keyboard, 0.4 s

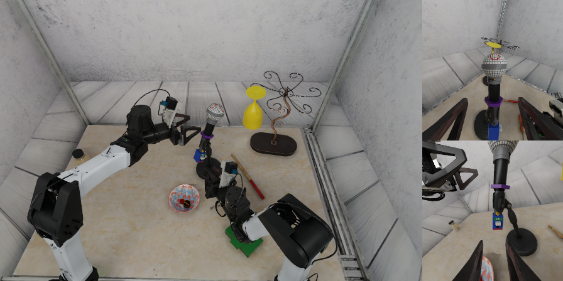R -6 723 489, -45 1 90, 83 39 41, 37. L -72 592 599, 86 16 48, 51 -16 -85, 80. Camera 895, 0 75 66, 100 1 0

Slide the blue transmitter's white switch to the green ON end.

esc
